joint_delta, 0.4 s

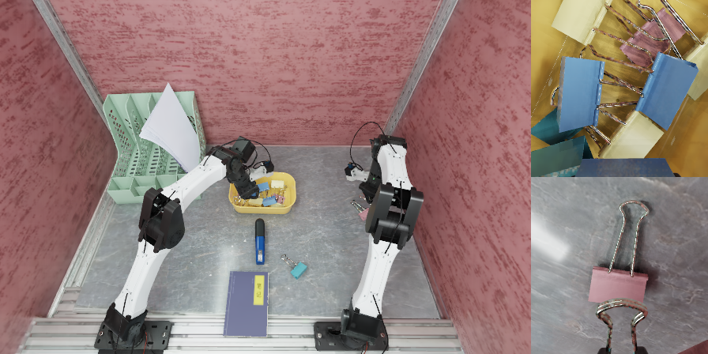R joints -16 131 120 -84 6 -58, 405 -432 92, -11 -9 -99, 68 -74 -1, 15. L joints -32 140 130 -62 13 31, 445 -17 79, 14 -34 -93, -91 -42 1, 48. Camera -117 -64 886, 61 0 -79, 0 -100 0

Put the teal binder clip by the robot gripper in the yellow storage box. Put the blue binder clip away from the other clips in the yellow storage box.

R553435452533426640485 L506513476539513521485
